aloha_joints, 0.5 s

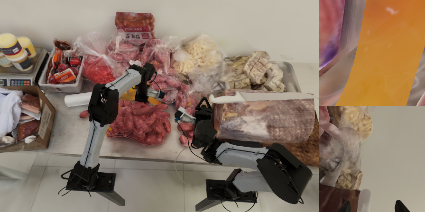R joints 49 74 22 52 58 -95, 312 -172 221, 99 -16 -1, 3 9 100, 54. L joints -24 136 115 -66 -1 69, 434 119 38, 6 0 -100, -100 7 -6, 28. Camera -159 -8 914, 54 4 -84, 6 -100 0
[-0.420, 2.370, 2.008, -1.148, -0.020, 1.211, 0.30, 0.848, 1.298, 0.377, 0.909, 1.012, -1.665, 0.57]

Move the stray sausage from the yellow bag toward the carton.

[-0.414, 2.326, 2.057, -1.264, 0.005, 1.217, 0.27, 0.848, 1.298, 0.378, 0.909, 1.012, -1.665, 0.58]
